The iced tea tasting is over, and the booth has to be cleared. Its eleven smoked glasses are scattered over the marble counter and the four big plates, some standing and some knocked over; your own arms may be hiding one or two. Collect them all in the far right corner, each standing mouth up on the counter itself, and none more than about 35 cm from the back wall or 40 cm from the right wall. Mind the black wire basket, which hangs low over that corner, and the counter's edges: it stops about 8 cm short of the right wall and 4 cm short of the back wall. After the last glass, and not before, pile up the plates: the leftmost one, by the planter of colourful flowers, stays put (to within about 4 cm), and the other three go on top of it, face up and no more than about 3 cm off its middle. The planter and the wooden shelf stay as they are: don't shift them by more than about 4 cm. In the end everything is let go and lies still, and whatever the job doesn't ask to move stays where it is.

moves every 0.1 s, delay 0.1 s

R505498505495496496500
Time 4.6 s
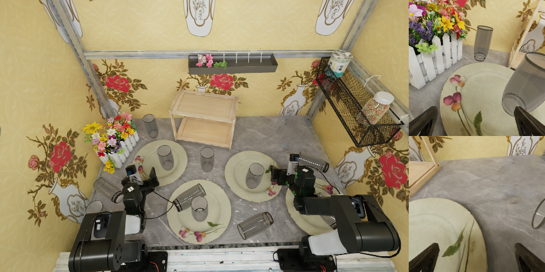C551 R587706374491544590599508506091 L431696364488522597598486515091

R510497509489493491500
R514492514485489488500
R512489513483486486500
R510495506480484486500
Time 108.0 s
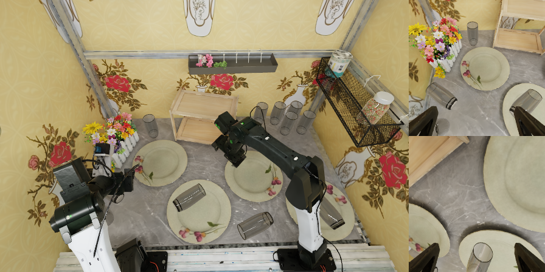C551 R517686371481597517572526435090 L431643333502561579600499498091

R484511456477507498500
R477509455476508499500
R485510461480506498500
R485512457479506497500
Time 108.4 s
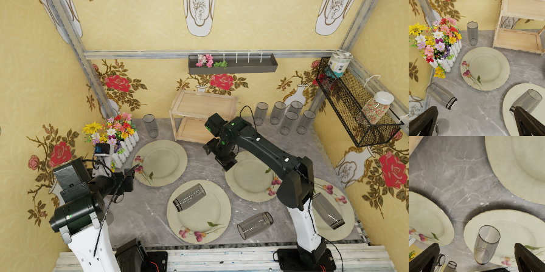C551 R507685364476597507567522429090 L431643333502561579600499498091

R484511456478507497500
R477511456477508498500
R486512461480506497500
R489515461480505496500
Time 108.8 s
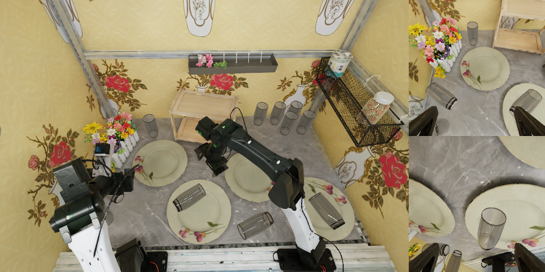C551 R498686357471596497562516423090 L431643333502561579600499498091

R493516464482505495500
R495516469484504495500
R496519471485503495500
R497519473487502495500
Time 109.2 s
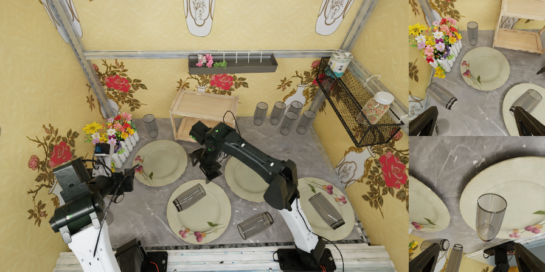C551 R493688352470595490559510420090 L431643333502561579600499498091

R499519476488502494500
R502522478489501493500
R505524479490501492500
R507525480490500492500
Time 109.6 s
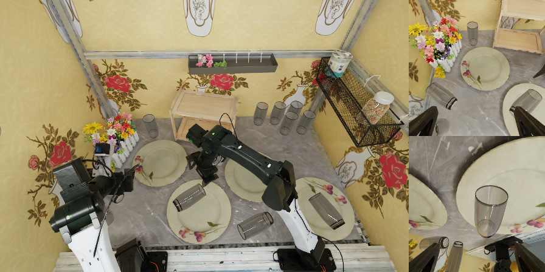C551 R490689350468594488557509419090 L431643333502561579600499498091

R508525481491500492500
R508523481491500493500
R508523481492500493500
R509518482492500493500
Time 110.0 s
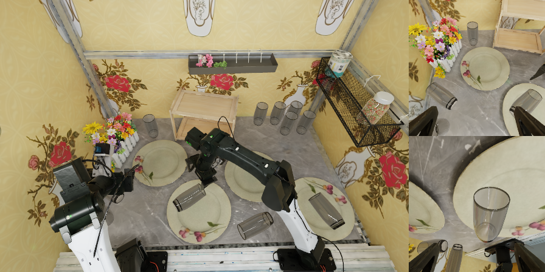C551 R490694349469594487557507418090 L431643333502561579600499498091

R509513483493499494500
R510509483493499494500
R511510483492499493500
R512510482492499493500
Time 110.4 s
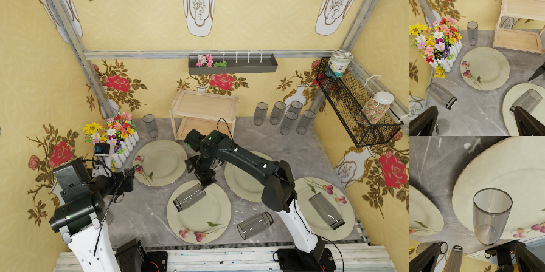C551 R489694349468594487557508418090 L431643333502561579600499498091

R512510482492499493500
R511509484493499493500
R510507486494500494500
R507505492496500496500
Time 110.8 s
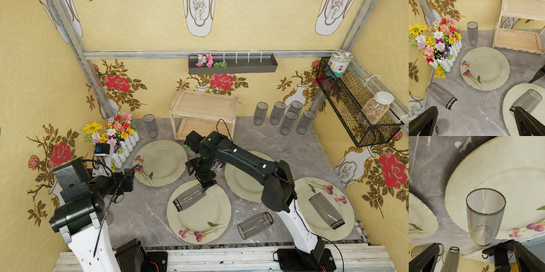C551 R491695346472594483558502418090 L431643333502561579600499498091

R505504496497500497500
R502503499
R500502501
R499500502
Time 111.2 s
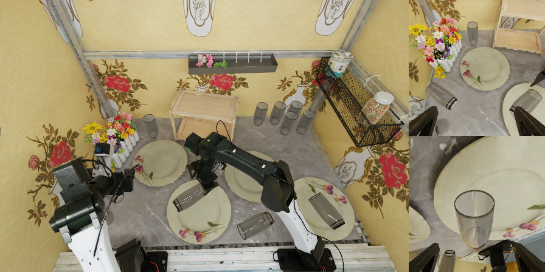C551 R492697344475595479558497418090 L431643333502561579600499498091

R498497503
R497496503
R498496503
R499497502
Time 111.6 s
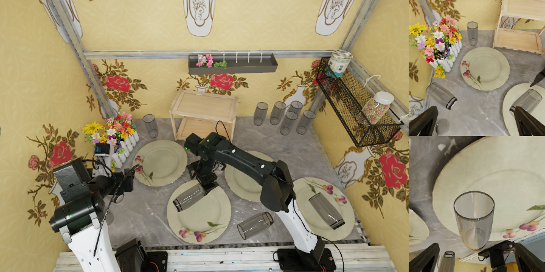C551 R492697344475595480558498418090 L431643333502561579600499498091

hold
hold
R496509498500500502500
R492520496
R490529494
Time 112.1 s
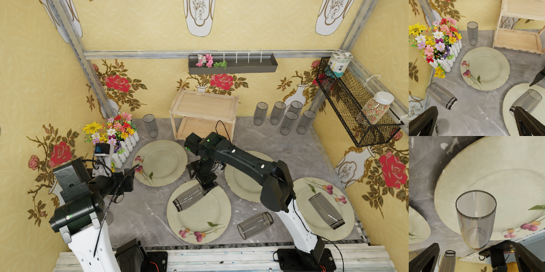C551 R492699344475594479558498418090 L431643333502561579600499498091

R488528493
R488519495501499503500
R489518496
R491517497
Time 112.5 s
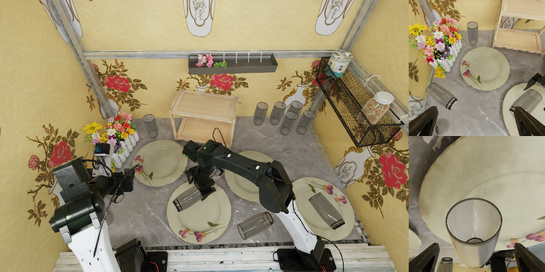C551 R489706343473594479559499419090 L431643333502561579600499498091

R494519496
R496516495
R496516495
R497516495
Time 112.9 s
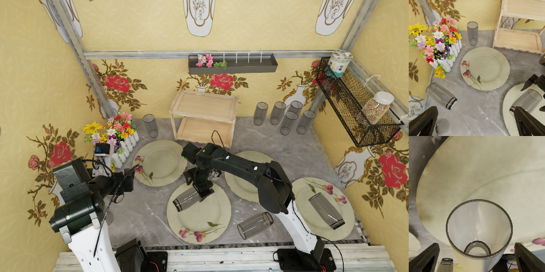C551 R487709342472594480559500419090 L431643333502561579600499498091

R497518494
R498519494
R498519494
R499516495
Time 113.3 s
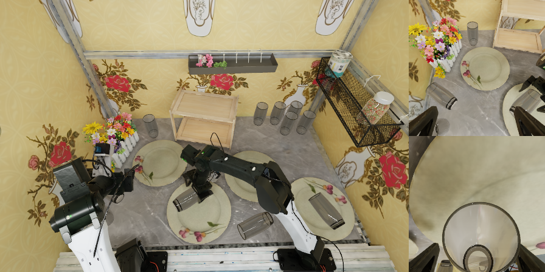C551 R486711342472594480559501419090 L431643333502561579600499498091

R500513495
R500510496
R501509495
R501509495
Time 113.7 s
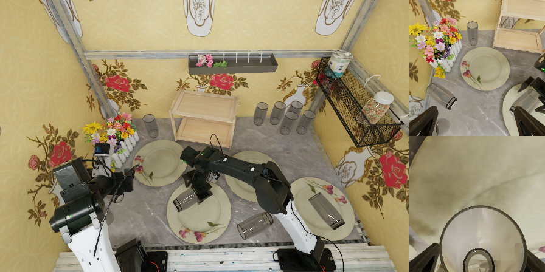C551 R486712342472594480559501419090 L431643333502561579600499498091

R501509495
R501507496
R501505498
R501502499
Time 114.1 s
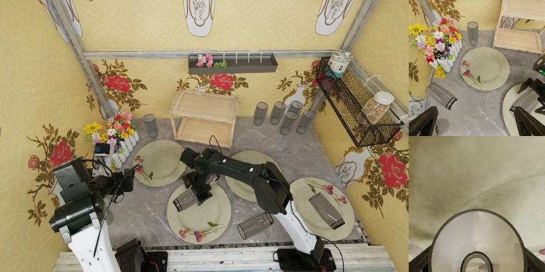C551 R486714341473594479559499419090 L431643333502561579600499498091

hold
hold
hold
hold
R500499500500500500460
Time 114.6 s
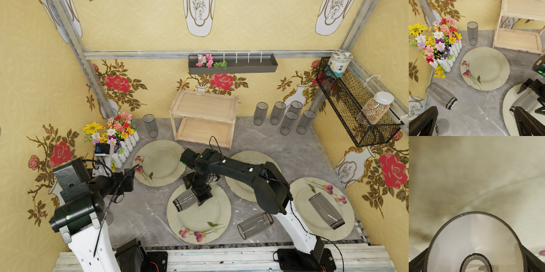C551 R486715340473594479559499419090 L431643333502561579600499498091

R500499500500500500460
R500499500500500500460
R500499500500500500460
R500499500500500500460
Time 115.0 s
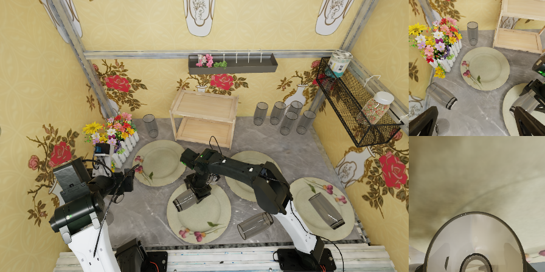C551 R486715340473594479559499419065 L431643333502561579600499498091

R500498500500500500460
R500486501
R500473501
R504467504502500500490
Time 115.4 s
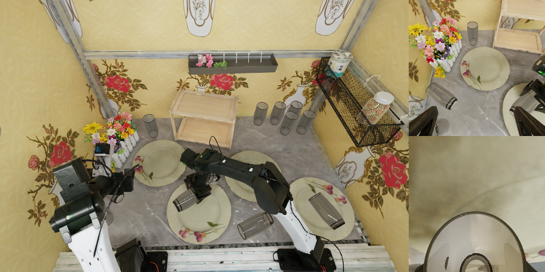C551 R487714340475594478559497419065 L431643333502561579600499498091

R505464509504499500490
R505472508504499500490
R503476506504499501490
R501482505503499502490
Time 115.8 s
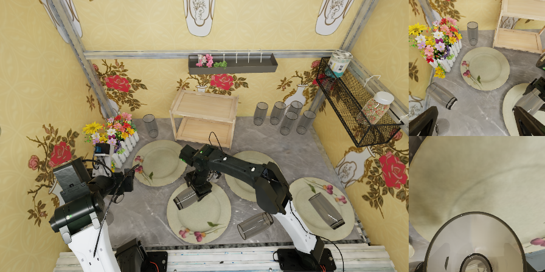C551 R488709341477595479558497419065 L431643333502561579600499498091

R500484504503499503490
R499484505503499504490
R498484505503499504490
R498484505503499504490
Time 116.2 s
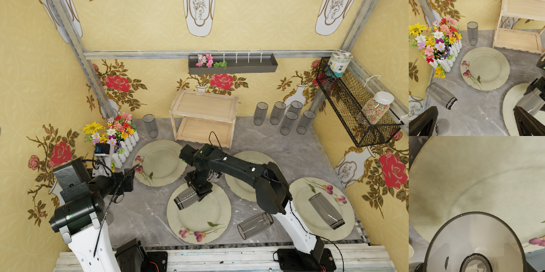C551 R488709340478595479559496419065 L431643333502561579600499498091

R498484505503499504490
R498485504503500503490
R498486503502500503490
R498490501
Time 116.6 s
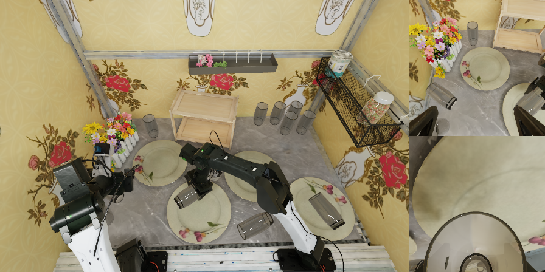C551 R488706342476595481559499419065 L431643333502561579600499498091

R499496500
hold
R500503499
R500503499
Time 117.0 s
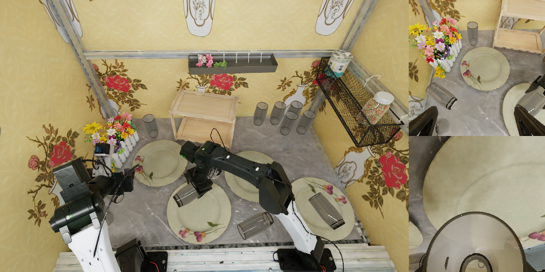C551 R488704342474595482559500419065 L431643333502561579600499498091

R500503499
R500503500
R500503500
R500503500
R500503500
R500503500
R500503499
R511499509504498497490
R522496519509497494490
R529493526512496492490
R535489531515496490490
R537484532517495490490
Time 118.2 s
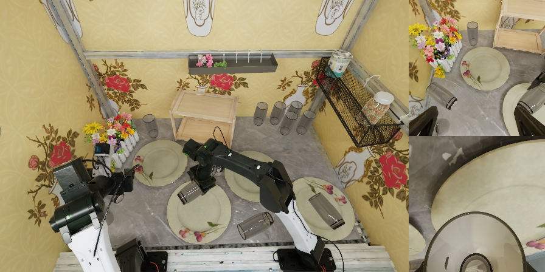C551 R494705348481597487561502421065 L431643333502561579600499498091

R538479532519493490490
R539477533519493490490
R541480533519493488490
R543485532518493487490
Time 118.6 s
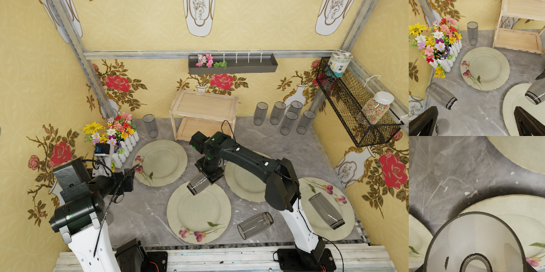C551 R503699358487599502565511425065 L431643333502561579600499498091

R544489532517493485490
R543489533517494485490
R542486535518494486490
R531488525514495490490
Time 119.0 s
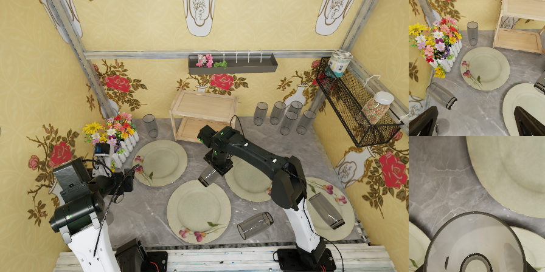C551 R515697367498599514570512430065 L431643333502561579600499498091

R531486526515495490490
R531485530516494490490
R536484534518494488490
R529486528515496490490
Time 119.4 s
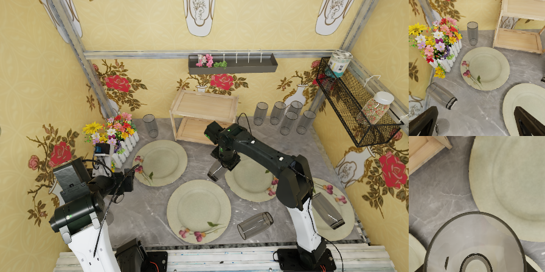C551 R523695373504597524575513435065 L431643333502561579600499498091

R530485530516496490490
R530485532517495490490
R536484536519495489490
R528484530517497491490
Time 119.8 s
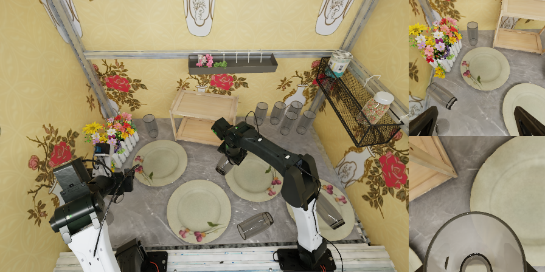C551 R532693381509594533579514440065 L431643333502561579600499498091

R529482533518497491490
R529481535519496491490
R534481538520495489490
R527482531517497491490
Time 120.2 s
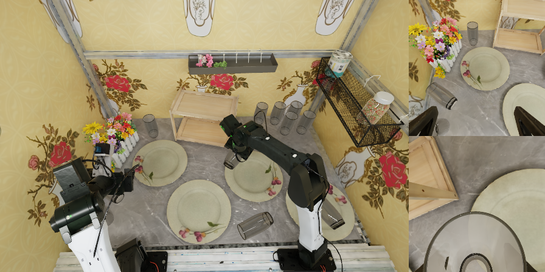C551 R540691388512589543582515445065 L431643333502561579600499498091

R529480534519497491490
R529479536520496491490
R534478539521496490490
R526478533519498492490
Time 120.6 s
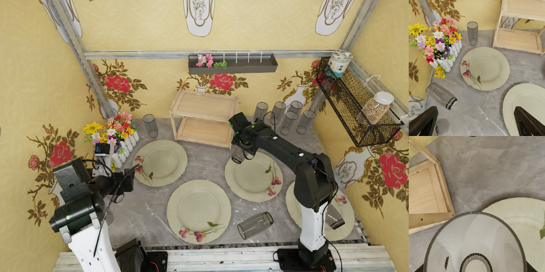C551 R549691395515584552586515451065 L431643333502561579600499498091

R527476536520498491490
R527476537520496491490
R532475541521495490490
R526476533519498492490
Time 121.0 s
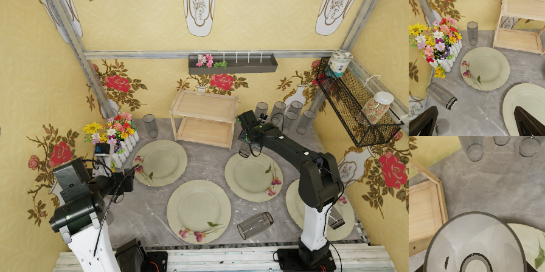C551 R557690404517578561589514457065 L431643333502561579600499498091

R526475536519498492490
R525475538520497491490
R528475543521496490490
R522479535518498492490
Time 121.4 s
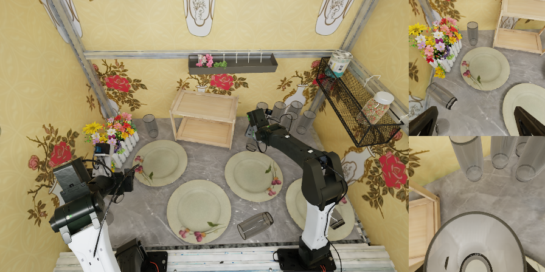C551 R565688412519570569592512462065 L431643333502561579600499498091

R524483536518498492490
R522490539517497491490
R525495543517495490490
R518498536514497492490
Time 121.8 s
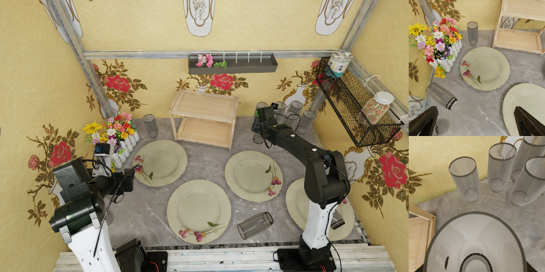C551 R573684421520560577594510467065 L431643333502561579600499498091

R521501536514497492490
R520502538516496491490
R524502544517495490490
R518501535515497492490
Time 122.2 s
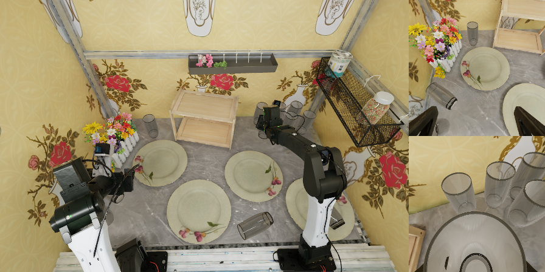C551 R580687430521553582596505473065 L431643333502561579600499498091

R520501534515497492490
R517496534517496493490
R513492531517497494490
R509498526515498495490
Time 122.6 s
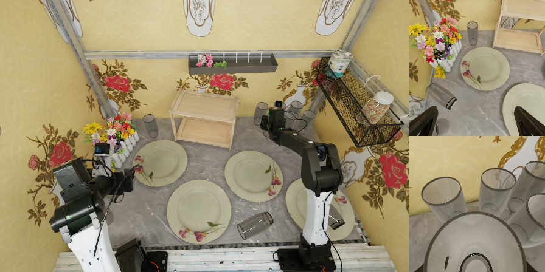C551 R586693436521548585597499477065 L431643333502561579600499498091

R506499521514500497490
R503498519514500498490
R502499516513500499490
R504500514512501499490
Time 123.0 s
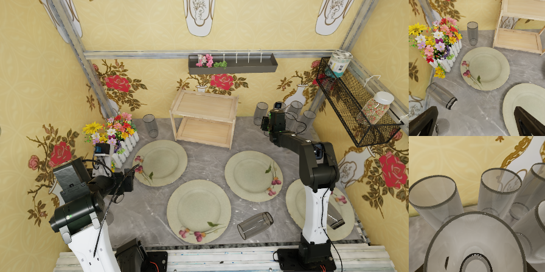C551 R587697440520545587598498479065 L431643333502561579600499498091

R504497511511502499490
R504499509510502499490
R503501507509502499490
R503503506509502500490
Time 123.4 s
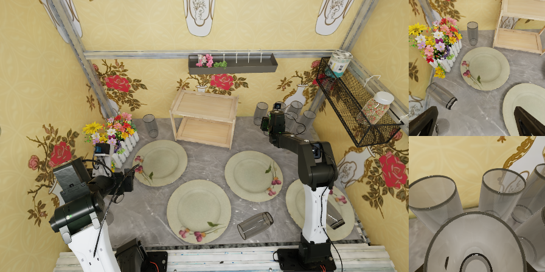C551 R588698441519543588598498479065 L431643333502561579600499498091

R503506506508502500490
R503506506508502500490
R503503506508502500490
R504500505508502500490
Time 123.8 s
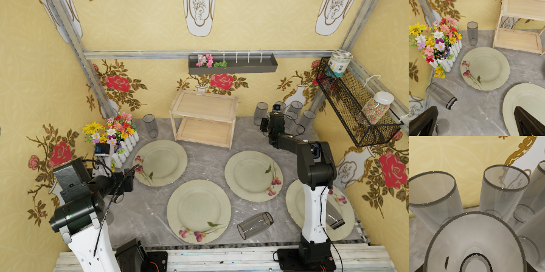C551 R588699441519542589598498480065 L431643333502561579600499498091

R504500504507503500490
R504500504507503499490
R504500504507503499490
R503500504507503499490
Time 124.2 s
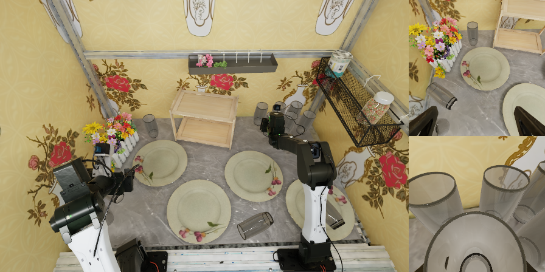C551 R588699442519541589598499480065 L431643333502561579600499498091

R503500504506503500490
R503500503504502500490
R502500502503501500490
hold
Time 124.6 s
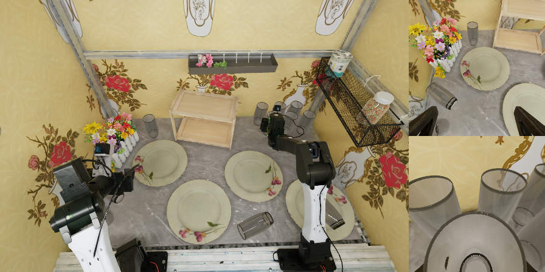C551 R588700442521537591598499478065 L431643333502561579600499498091

hold
hold
hold
hold
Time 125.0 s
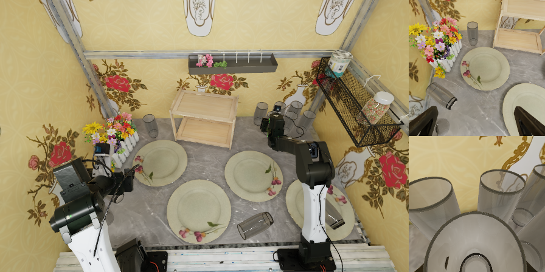C551 R589700443521536591597499478065 L431643333502561579600499498091

R500499500500500500519
R500499500500500500519 L500499500
R500499500500500500517
hold
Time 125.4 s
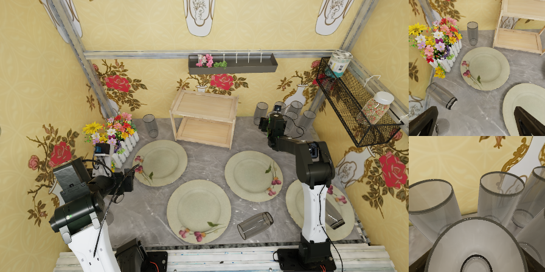C551 R589699443521535591597500478082 L431643333502561579600499498091

R496497485 L495504497497498500500
R493492471 L490509495493496500500
R490485459 L486513492490495500500
R490467458500499500500 L485515491489495500500
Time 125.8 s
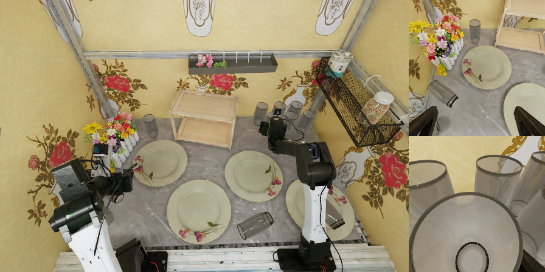C551 R589705435522541588597497477083 L428645332500564577600498502091

R489454461502498500500 L485515489488495501500
R492459469502499500500 L489513489490497501500
R499473465493497499500 L489512489490497501500
R504487460485495498500 L488513488490497501500
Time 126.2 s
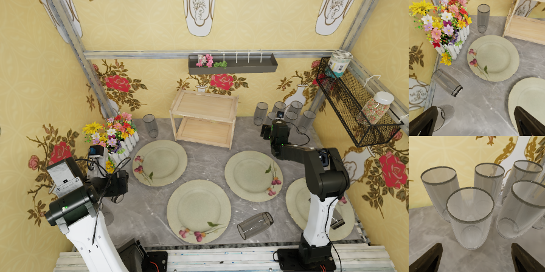C551 R587693425521539590598497478083 L424649330496571570600498508091

R504496464483495498500 L491510490492498500500
R505497461480493498500 L491510490491498500500
R508501458477492497500 L490510489491498500500
R511504450473491497500 L488511488490497500500
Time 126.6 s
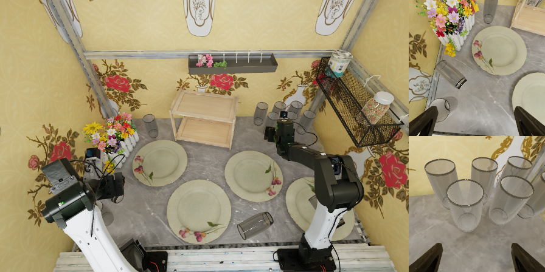C551 R590691415519552583598492483083 L420652328494577564599498512091

R512502446472490497500 L487513487489496500500
R511502445471489497500 L488513487489497500500
R510502445470488497500 L487513487489497499500
R509499446471488498500 L487512486489497499500
